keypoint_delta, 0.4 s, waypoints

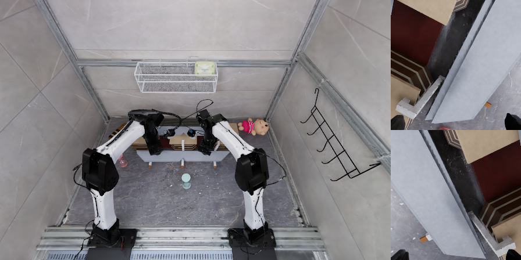R 73 746 526, 0 98 21, 41 -20 89, 89. L -211 747 529, -1 98 21, 40 20 -90, 89. Camera 888, 0 76 65, 100 0 0

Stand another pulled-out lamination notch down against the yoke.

R498577516498485441501528454 L507577516501483440498528453
